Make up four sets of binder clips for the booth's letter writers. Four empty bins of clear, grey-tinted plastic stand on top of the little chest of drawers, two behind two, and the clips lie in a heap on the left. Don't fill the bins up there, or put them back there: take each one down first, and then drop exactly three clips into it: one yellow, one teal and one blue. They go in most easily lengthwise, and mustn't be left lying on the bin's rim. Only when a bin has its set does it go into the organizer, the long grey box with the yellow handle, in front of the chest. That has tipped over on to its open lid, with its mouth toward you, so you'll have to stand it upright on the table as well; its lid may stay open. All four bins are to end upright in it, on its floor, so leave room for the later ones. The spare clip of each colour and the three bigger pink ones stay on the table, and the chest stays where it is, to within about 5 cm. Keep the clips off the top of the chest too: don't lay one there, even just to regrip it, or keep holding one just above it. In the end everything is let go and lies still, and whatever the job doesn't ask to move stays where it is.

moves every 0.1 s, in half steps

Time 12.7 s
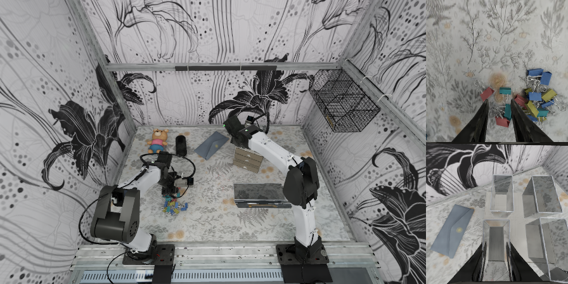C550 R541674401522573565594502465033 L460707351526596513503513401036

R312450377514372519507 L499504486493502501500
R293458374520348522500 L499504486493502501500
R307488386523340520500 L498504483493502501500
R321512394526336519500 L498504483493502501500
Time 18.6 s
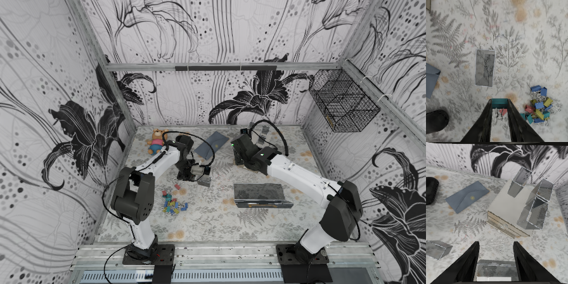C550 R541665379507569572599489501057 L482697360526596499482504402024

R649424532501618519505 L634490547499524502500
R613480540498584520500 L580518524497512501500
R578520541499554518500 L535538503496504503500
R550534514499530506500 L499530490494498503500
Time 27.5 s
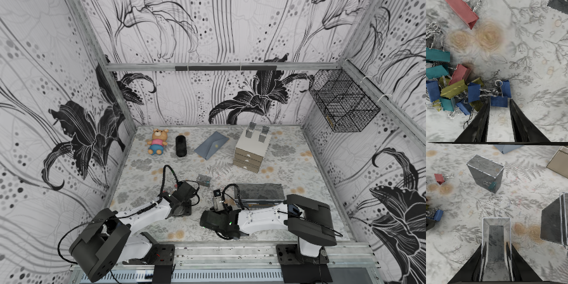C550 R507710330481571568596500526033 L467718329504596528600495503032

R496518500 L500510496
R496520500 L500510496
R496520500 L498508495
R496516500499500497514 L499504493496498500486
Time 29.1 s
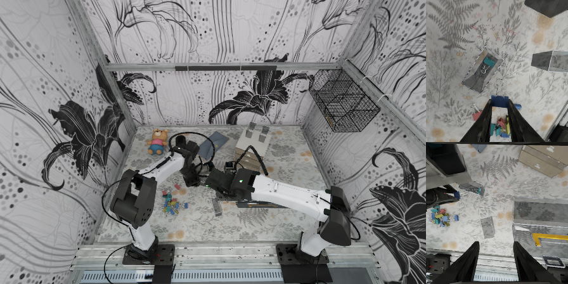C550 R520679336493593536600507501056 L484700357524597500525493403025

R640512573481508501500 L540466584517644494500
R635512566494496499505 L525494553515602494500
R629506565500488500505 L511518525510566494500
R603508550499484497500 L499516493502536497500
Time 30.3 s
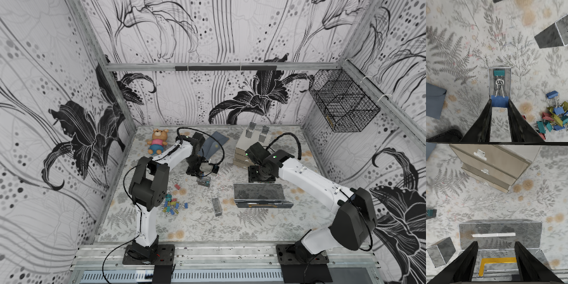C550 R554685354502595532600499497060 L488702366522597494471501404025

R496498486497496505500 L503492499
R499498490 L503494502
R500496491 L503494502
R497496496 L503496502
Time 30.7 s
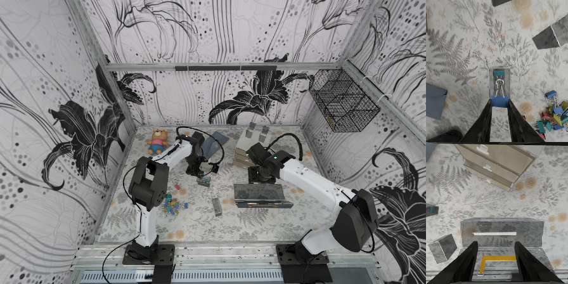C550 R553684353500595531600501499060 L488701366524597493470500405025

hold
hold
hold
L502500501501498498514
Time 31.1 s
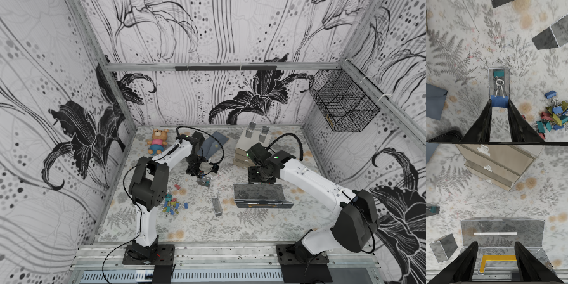C550 R553684353499595531600501499060 L488701366524597493470500405027

L502500501501498498512
L492474489510492494507
L483450477519484490500
L459458438525464489500
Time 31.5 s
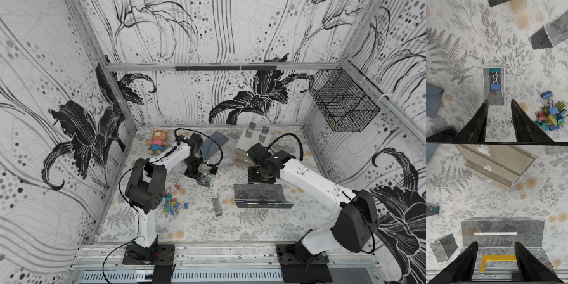C550 R553684353499595531600501499060 L487701363525597493472501404037

L444470416528446486500
L432504396523434488500
L429528397517428489500
L448546430514438492504
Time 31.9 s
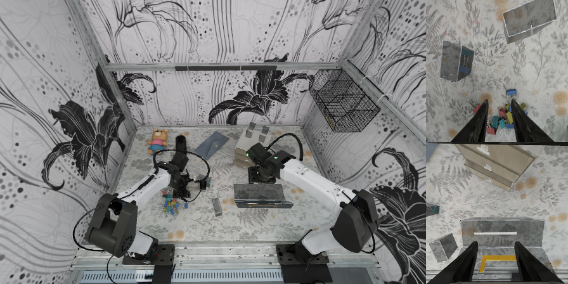C550 R553684353500595530600501499060 L474701339529595508502508400037

L464554462512448495500
L487558495505466498500
L494562506499478502500
L499540511501486503500
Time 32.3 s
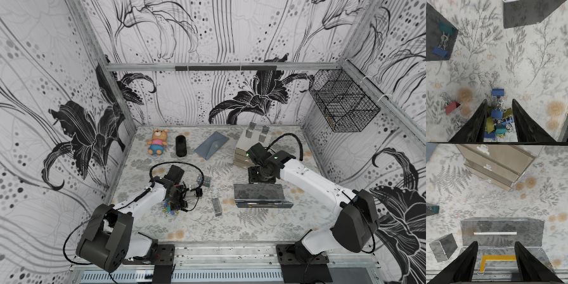C550 R553684353500595530600501499060 L471710334528595509518504402040

L497522505501492503500
L495506504505494503500
L495504504505496503500
L497504505505496503500
L498504503505496503500
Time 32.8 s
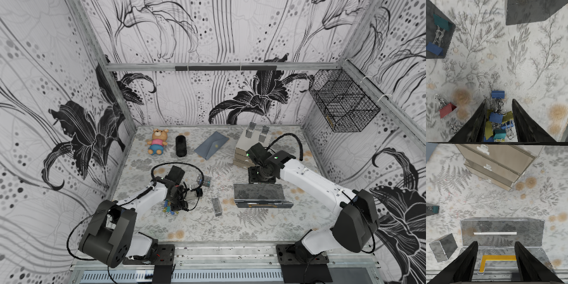C550 R553684353500595530600501499060 L471712334528596509519503402040

L498504503505498503500
L495504504505498503500
L495504504505498503500
L496502503
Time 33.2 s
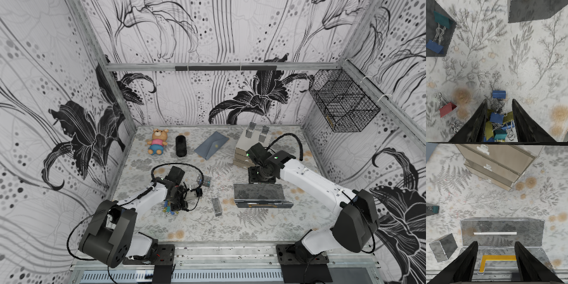C550 R553684353500595530600501499060 L470712334527596510521504402040

hold
hold
hold
hold
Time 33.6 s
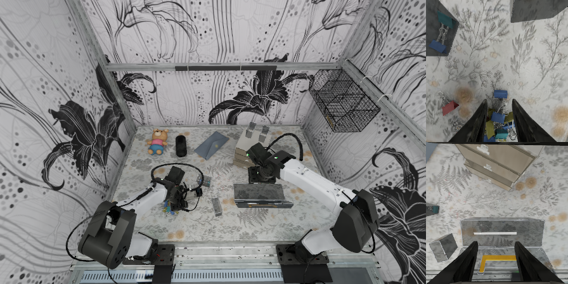C550 R553684353500595530600501499060 L470712335527596512521506402040

hold
hold
L503518502497500501500
L507538508495502502500
L504546505489500503500
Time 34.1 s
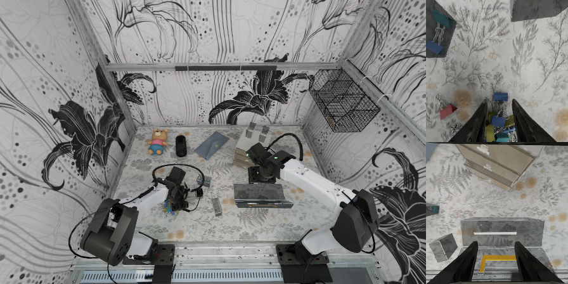C550 R553684353500595530600501499060 L470715335526596510520505402040

L500544500486500504500
L499524497492500502500
L499512497
L501506498
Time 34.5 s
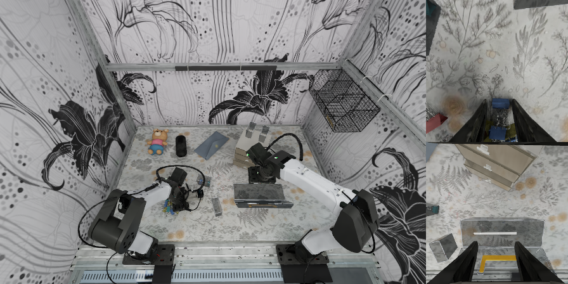C550 R553684353500595531600501499060 L470718335525597507521501402040

L499506497
L499506497
L499506497
L499506497
L500506496
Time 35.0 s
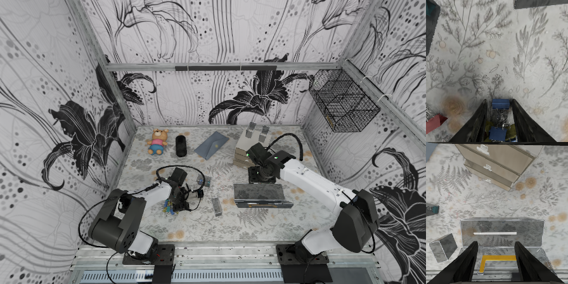C550 R553684353500595531600501499060 L470719335525597507520501402040

L498504492495500502478
L496504486492500502478
L492472498499498506489
L488440514509496509495
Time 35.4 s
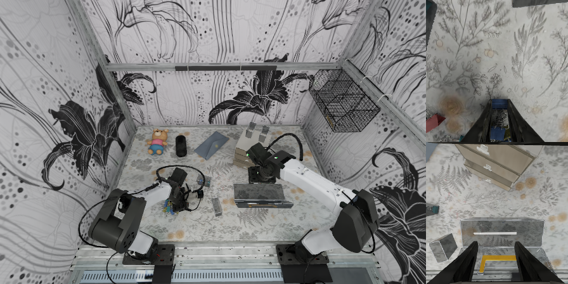C550 R553684353500595531600501499060 L470718334524597505521500402024

L512414527517454511495
L539398537525414509495
L560420524518382505505
L558446514511358501500
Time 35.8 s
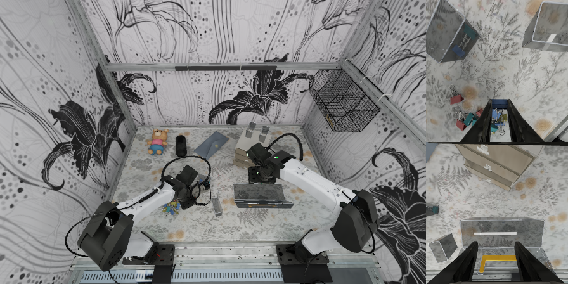C550 R553684353500595531600501499060 L479705337516596521549511414024

L554460505505346498500
L555460501505342496500
L567456498507338492500
L581452495506338490500
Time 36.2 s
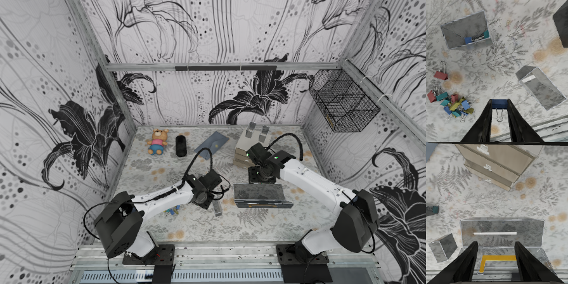C550 R553684353500595531600501499060 L492701335502597526591509460024

L589462497504352484500
L592474499504366481500
L553502500502404488500
L511524497501438494500
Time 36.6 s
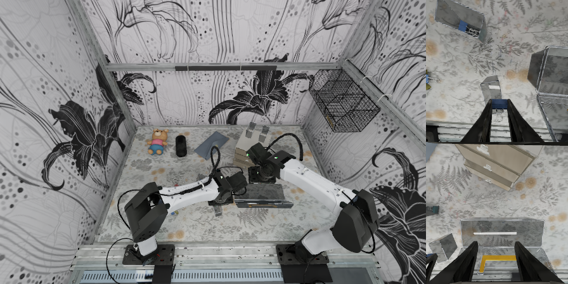C550 R553684353500595531600501499060 L509699334498597525599498513024

L481522496501466503500
L477512501502480505500
L484504505502488505500
L485502506502494505500
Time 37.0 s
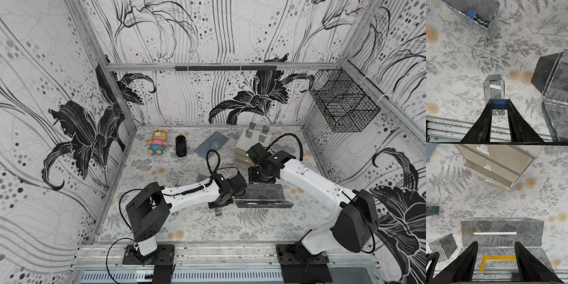C550 R553684353500595531600501499060 L508701333496597524597498523024

L485502506502496505500
L485502506502496505500
L485502506503496506500
L487500507503496506500
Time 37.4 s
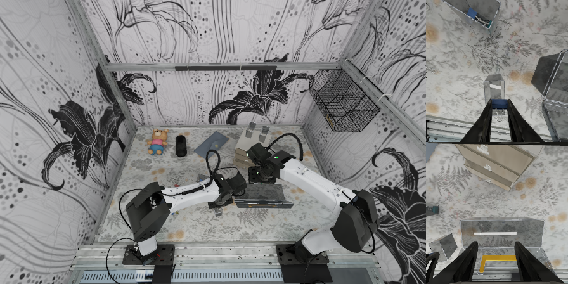C550 R553684353500595531600501499060 L508701333496597524597498524024

L487500507502498505500
L488500505502498505500
L491500504
L492500502
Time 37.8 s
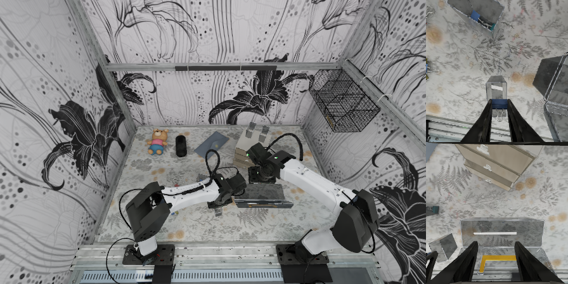C550 R553684353500595531600501499060 L507701333494597525597499525024

L497500501
L499500502
hold
hold
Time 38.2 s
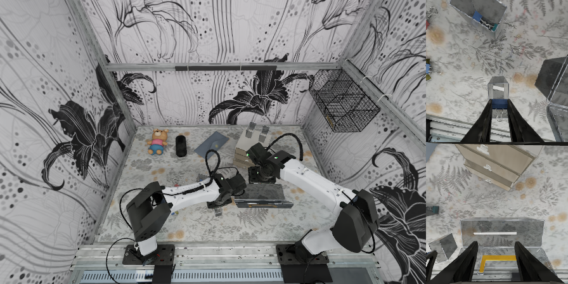C550 R553684353500595531600501499060 L506701333493597525597501525024

hold
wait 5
L501498498500500500514
L499498497498500499513
L475472495495504493508
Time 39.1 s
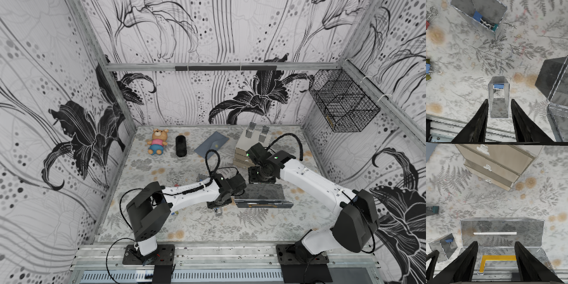C550 R553684353500595531600501499060 L506701333493597524597501525036

L449448492493506484500
L400454495490514481500
L369470493487522479500
L347500495483532486500
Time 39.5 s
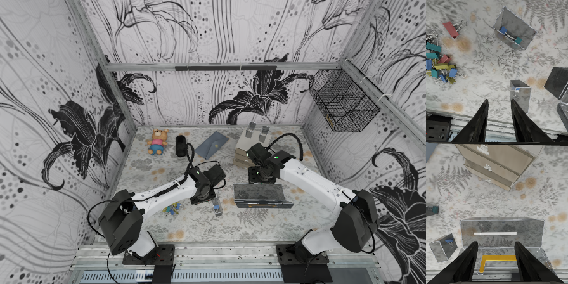C550 R553684353500595531600501499060 L487695335499598521596495527036

L349514501483538489500
L350518510488544493500
L350514522494548494500
L375532531499546497500
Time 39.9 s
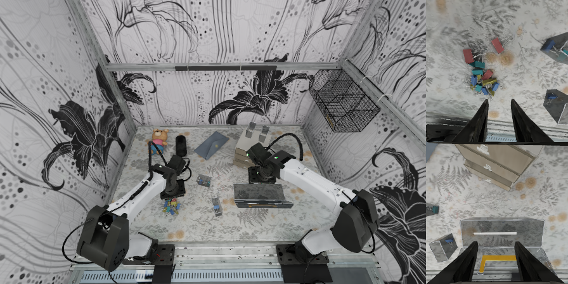C550 R553684353500595531600501499060 L457698339501599513597496523036

L399552533499546502500
L451562523499540502500
L487560520500534500500
L508534511504524497500
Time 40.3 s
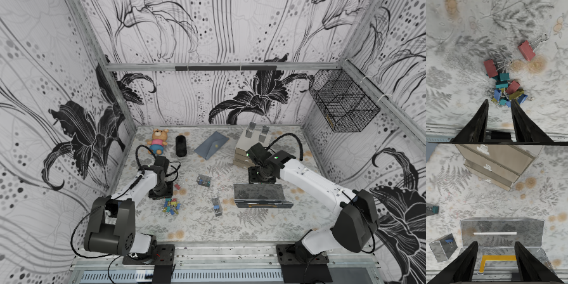C550 R553684353500595531600501499060 L445707340498600507599501510036

L510514506505516496500
L511502504506512494500
L512502502504508493500
L512502502504508493500
